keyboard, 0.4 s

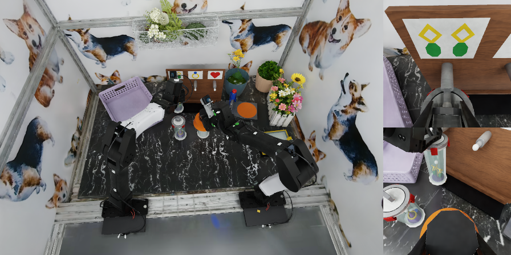R 43 804 561, -48 56 67, 81 0 58, 45. L -98 780 701, 3 51 86, 100 -1 -3, 30. Camera 977, -2 85 52, 100 2 0

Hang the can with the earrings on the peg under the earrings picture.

R> a1 s1 x45 L> d1 f1 w8 x13
